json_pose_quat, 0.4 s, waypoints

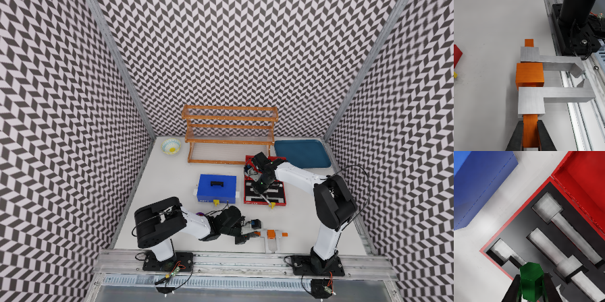R 311 -82 70, 11 19 -98, 68 -73 -6, 21. L 107 -62 58, 0 -85 -52, -100 1 0, 14. Camera -139 46 908, 64 3 -77, 3 -100 -1
{"right": {"position": [0.311, -0.082, 0.070], "rotation": [0.069, -0.925, -0.364, -0.087], "gripper": 0.021}, "left": {"position": [0.107, -0.062, 0.058], "rotation": [0.345, 0.615, -0.619, 0.345], "gripper": 0.014}}

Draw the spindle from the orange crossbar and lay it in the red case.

{"right": {"position": [0.364, -0.052, 0.067], "rotation": [0.064, -0.730, -0.676, -0.075], "gripper": 0.010}, "left": {"position": [0.113, -0.061, 0.059], "rotation": [0.340, 0.625, -0.610, 0.350], "gripper": 0.000}}
